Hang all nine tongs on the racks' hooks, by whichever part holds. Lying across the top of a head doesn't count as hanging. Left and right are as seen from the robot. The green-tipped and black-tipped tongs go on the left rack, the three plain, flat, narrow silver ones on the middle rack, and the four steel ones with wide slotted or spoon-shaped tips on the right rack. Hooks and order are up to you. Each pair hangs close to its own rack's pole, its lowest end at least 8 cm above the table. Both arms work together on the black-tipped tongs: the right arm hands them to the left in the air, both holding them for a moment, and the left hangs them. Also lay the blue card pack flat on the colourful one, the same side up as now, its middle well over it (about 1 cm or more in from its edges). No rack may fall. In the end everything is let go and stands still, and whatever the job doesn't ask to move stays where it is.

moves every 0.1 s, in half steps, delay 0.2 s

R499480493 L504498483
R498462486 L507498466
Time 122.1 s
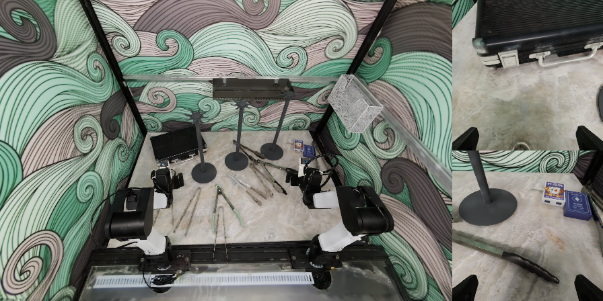C549 R595699389507545589600494495094 L430703384485556582598500519094

R494432479494496500500 L510480458
R491414476492494500500 L513458464503502500500
R492438483492494500500 L508456482
R482446481480490499500 L512452478497504500500
R471458472466484499500 L521450470487508501500
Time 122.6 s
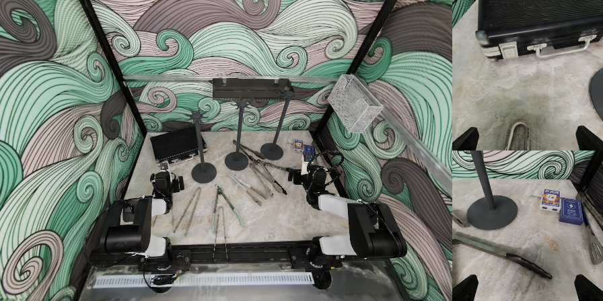C549 R595686386507544590600495495094 L431699378486554583598499517094

R462432467459478497500 L536418462484516501500
R455408463459474497500 L543388464484520501500
R454410450453474497500 L549382453477524502500
R453422437446472498500 L555394439470528503500
R456434429443474498500 L558404427463532504500
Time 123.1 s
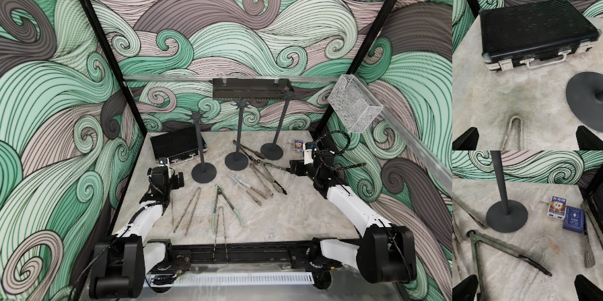C549 R589669385498558581600494506094 L437680374491556582599500510094

R461442428443474498500 L559408422460532504500
R466464433446478498500 L556416422462532505500
R472474437452480498500 L553426422463530504500
R478486444460484498500 L546454426463526507500
R482488451469486499500 L541474430463524507500
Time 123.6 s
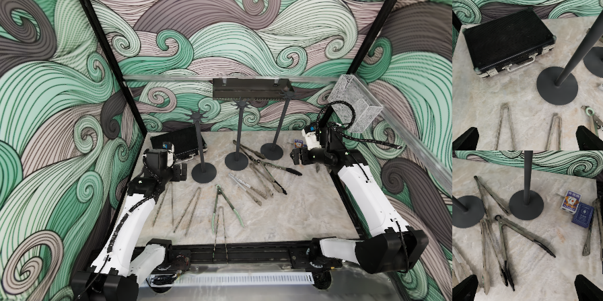C549 R583651378489576564598497520094 L448655365506567574600501491094

R487496463480490499500 L540498431464524508500
R490500474486492499500 L537508431466522507500
R492500483492494500500 L541498427467524509500
R492494491497494500500 L541484430469524507500
R492490497 L537472436474520507500
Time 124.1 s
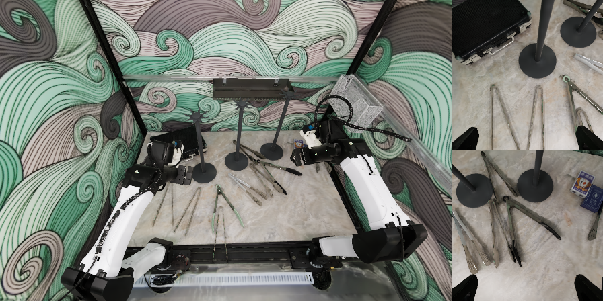C549 R581651372487584553597500523094 L457652354513581557597502475094

R492488497 L519480453480512505500
R493488498 L512486457483508505500
R493488498 L509486462484506504500
R493488498 L511480465486506502500
R493488498 L511480471490506501500
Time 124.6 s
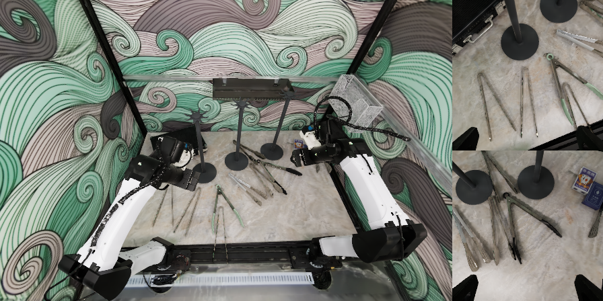C549 R581651372487584552597500524094 L463648346516588545593502464094

R493488498 L508484473490504501500
R493488498 L505488476493504501500
R494492500 L505486479493504501500
R496498498 L506484480494504500500
L508482482494504500500
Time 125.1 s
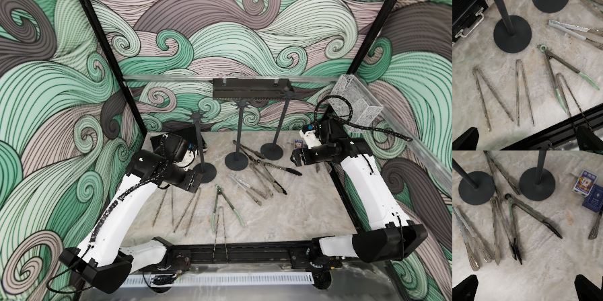C549 R581650372486584553597500526094 L465646343516591540592501460094

L506484483494502500500
L503488486
L502492487
L500494489
L500492492
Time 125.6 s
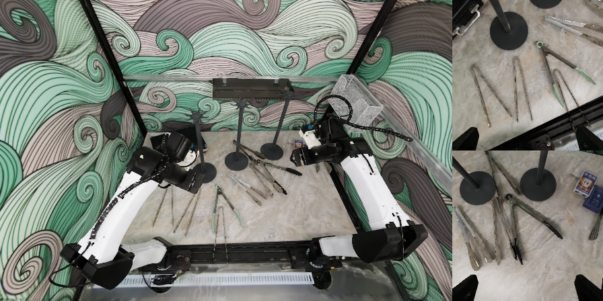C549 R580650372486584553597500526094 L466645341516592537591501459094

L500492494
L500492494
L500492494
L500492494
L500492494
L500492494
L500492494
L502494496
L500496497
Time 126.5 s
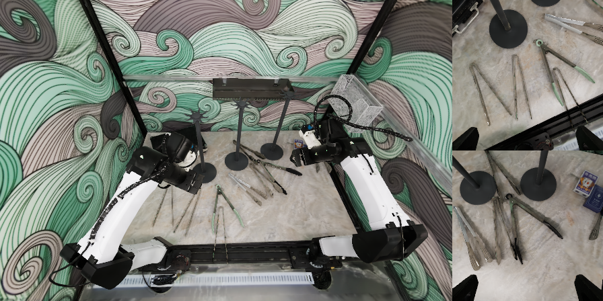C549 R580650371486584553597500526094 L466644340516592537591501459094

hold
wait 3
R491510519500496500500
R480520537500494500500
R462538568500486500500
R451546594504482499500
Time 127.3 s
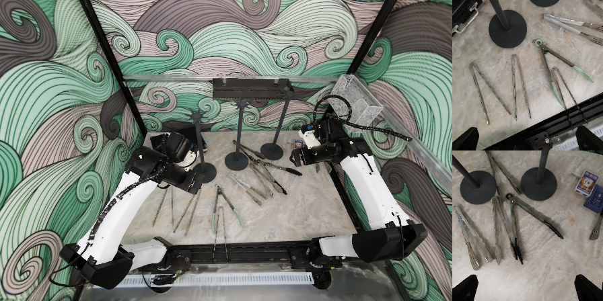C549 R579651373485585551596500527094 L466644340516592536591500459094

R438552616507478499500
R432552630511476500500
R430548637514474501500
R429548639516472499500
R428548637516472499488
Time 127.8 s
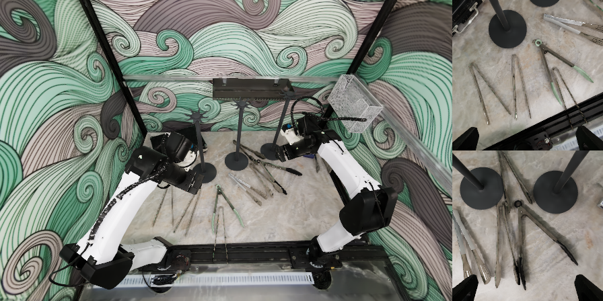C549 R567666392480587545591501540094 L466644340516592536591500459094

R425550634517470501488
R422556628517472501471
R423562623516472499477
R419566618517474498468
R416570615518474499479
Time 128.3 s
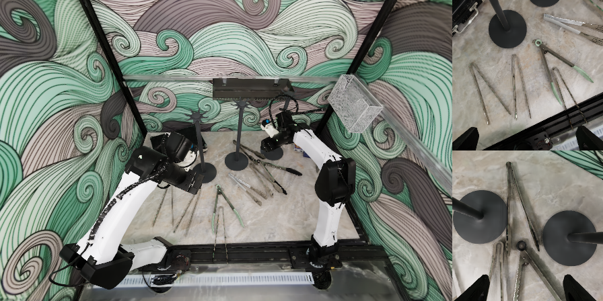C549 R553680418472585545583497556061 L466644340516592536591500459094

R426574600516478499476
R435578589514482501486
R455574566510486499493
R467570550508490500500
R482556530506492500500
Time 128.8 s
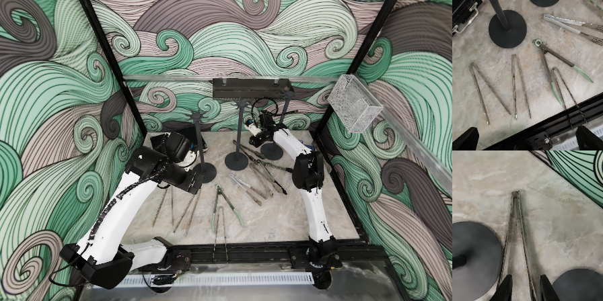C549 R538696437467582547574492566027 L466644340516592536591500459094

R488542522507496502500
R494522517506498503500
R494512514506498503500
R495516507
R498518504
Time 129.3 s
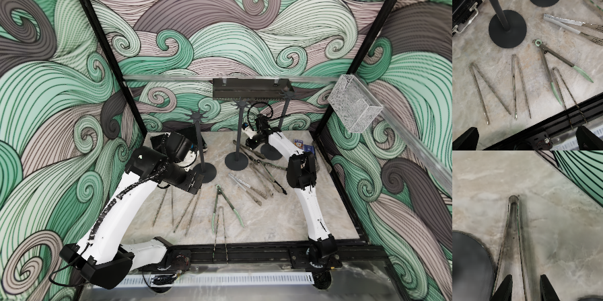C549 R536702440465580548573490568027 L466644340516592536591500459094

R500520503
R500520503
R500520503
R500520503
R500520503
R500522503
R500522503
R500520503
R500520503
R500520503
R500522503
R500520503
R501520501
R501518501
R501518501
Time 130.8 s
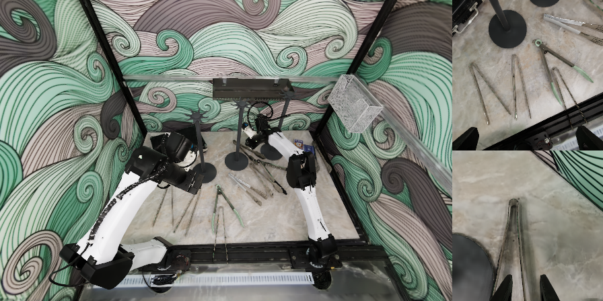C549 R536702441465580549572490569027 L466644340516592536591500459094

R501518501
R501518501
R501518501
R501518501
R501518501
R501516501
R503512500
R501506499
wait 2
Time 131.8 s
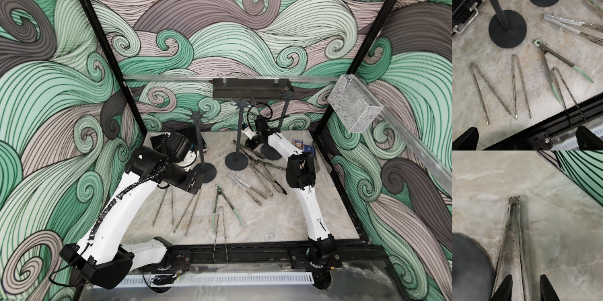C549 R535704441464580548572490569027 L466644340516592536591500459094

R503504497
R503504497
R503504497
hold
hold
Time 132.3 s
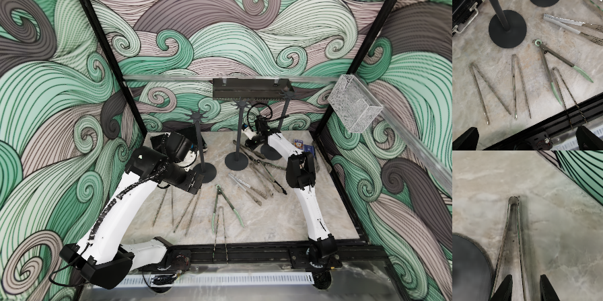C549 R535704441464580548572490569027 L466644340516592536591500459094

R504502496
R507502493
R509502489
R507490490
R507476493
R506458497510500502500
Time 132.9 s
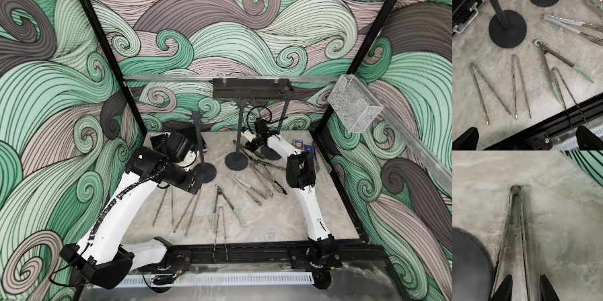C549 R536711438465582545572493569027 L466644340516592536591500459094

R507444499511498503500
R507436502514500503500
R508432503514500503500
R511438500513500505500
R511446503513500505500
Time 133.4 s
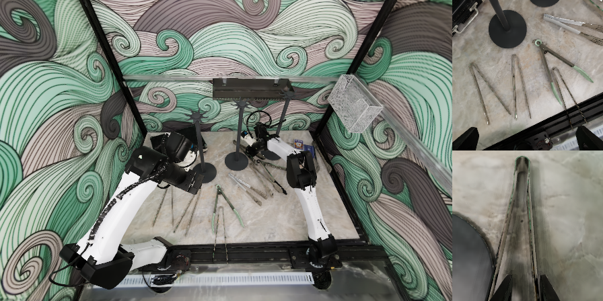C549 R537714435466583543571493570027 L466644340516592536591500459094

R511452503511500503500
R510452507511500503500
R508454509511502503500
R508456509511502503500
R508460509508502503500
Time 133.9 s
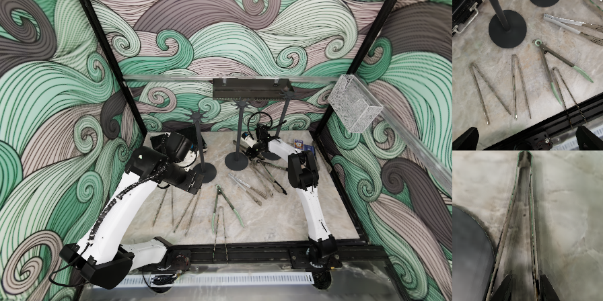C549 R537715434465583544570493571027 L466644340516592536591500459094

R510466507508502503500
R510472507507502502500
R510474507507502502500
R511480503
R511486503
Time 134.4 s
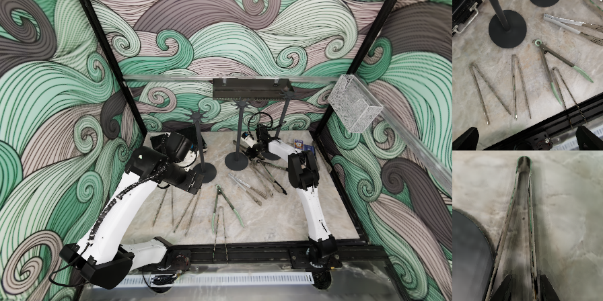C549 R537715435463581546570492571027 L466644340516592536591500459094

R511490500
R500500500500500500500
R500500500
hold
hold
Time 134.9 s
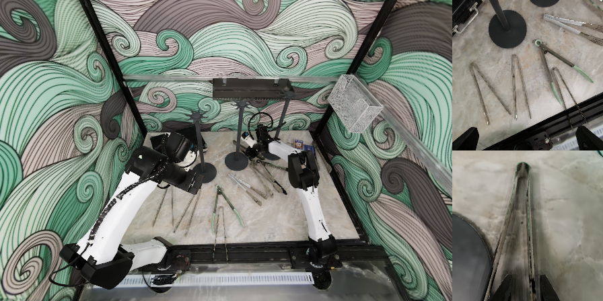C549 R537715436463580548570491571027 L466644340516592536591500459094

R503496500499502499473
R503494500499504499473
R503498497497504497490
R507502496497506497500
R510480496497506497500
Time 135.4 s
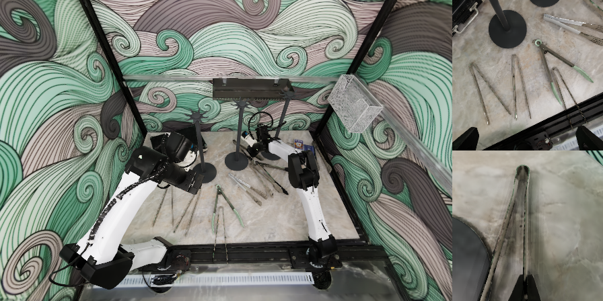C549 R536714437462579548570490571004 L466644340516592536591500459094

R510460496497506497500
R513418493501506499497
R516378491508508500497
R525332485524514505497
R533290483539518510497
